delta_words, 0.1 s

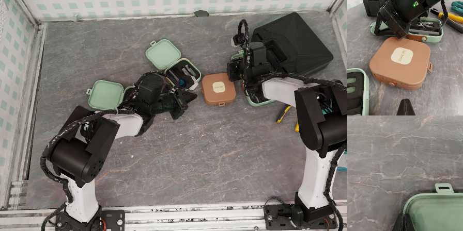R 196 863 545, -21 67 71, 96 0 28, 3. L 47 823 393, 82 42 39, 43 -1 -90, 0. Camera 880, -2 93 37, 100 2 0

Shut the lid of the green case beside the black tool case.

R up 30 away 2 tipaway 14 tipleft 4 close 3 L right 0
